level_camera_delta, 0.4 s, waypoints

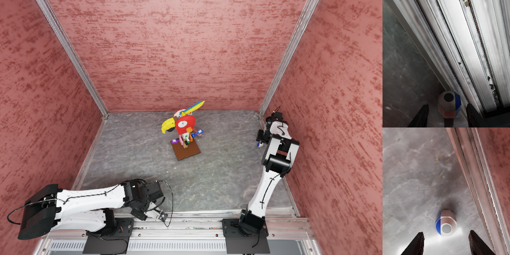R 444 837 580, 8 96 27, 94 1 -33, 49. L -200 847 190, 5 100 -1, -44 1 -90, 44. Camera 889, 0 77 64, 100 0 0

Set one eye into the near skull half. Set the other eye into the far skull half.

R498534498497501502499 L497519498499499501501
